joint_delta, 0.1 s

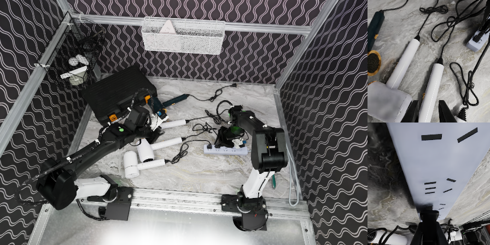R joints 9 104 64 -55 -29 99, 273 -182 54, -14 46 -88, -99 -1 15, 13. L joints -31 69 49 -27 13 12, 269 94 171, 45 -53 -72, -76 -65 1, 26. Camera -163 -30 988, 51 2 -86, 7 -100 1

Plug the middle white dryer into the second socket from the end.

R507447424580528510487 L500500500500500500499
